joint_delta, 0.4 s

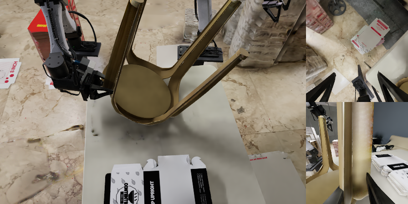R joints 15 117 69 46 -70 -1, 424 -36 951, 9 100 0, 100 -9 0, 34. L joints 70 77 100 -85 8 13, 113 563 1055, 28 40 -87, 82 -57 1, 92. Camera 957 133 1597, -59 -3 -80, -6 100 1

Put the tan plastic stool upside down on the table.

R468561434612503525496
